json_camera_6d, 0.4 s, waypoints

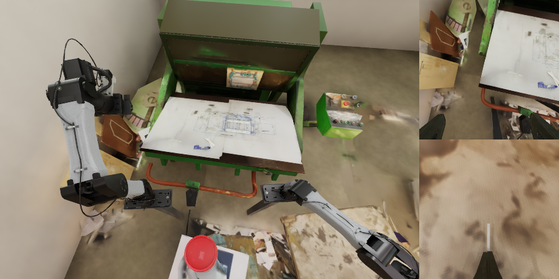R 646 761 726, 5 95 31, -100 7 -5, 1. L -338 -116 674, -1 -2 100, 100 -6 1, 92. Camera 1021, -1 -46 -89
{"right": {"position": [0.646, 0.761, 0.726], "rotation": [0.070, 0.308, -0.949, -0.996, 0.067, -0.052], "gripper": 0.001}, "left": {"position": [-0.338, -0.116, 0.674], "rotation": [-0.056, -0.998, -0.024, 0.998, -0.056, 0.010], "gripper": 0.092}}

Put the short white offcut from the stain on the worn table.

{"right": {"position": [0.650, 0.762, 0.725], "rotation": [0.071, 0.310, -0.948, -0.995, 0.087, -0.046], "gripper": 0.000}, "left": {"position": [-0.338, -0.116, 0.674], "rotation": [-0.055, -0.998, -0.025, 0.998, -0.056, 0.010], "gripper": 0.092}}
